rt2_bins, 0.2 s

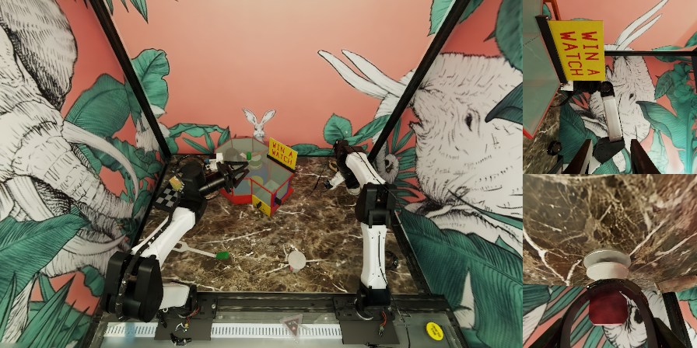R 507 -375 88, 16 -51 -85, 97 26 3, 70. L 368 113 325, 55 -84 0, 0 0 100, 32. Camera -122 58 874, 65 0 -76, 1 -100 1

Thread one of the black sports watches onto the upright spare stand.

0 129 122 128 127 128 129 89 128 128 128 128 128 128 163
